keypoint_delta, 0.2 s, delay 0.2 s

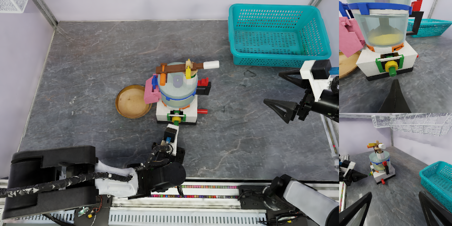R 272 471 262, -78 30 54, 57 1 82, 95. L -1 635 190, 30 29 91, 95 -1 -31, 0. Camera 693, -3 92 38, 100 3 0

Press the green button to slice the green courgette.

R500500500498499496503500504 L500502503500501501500501501
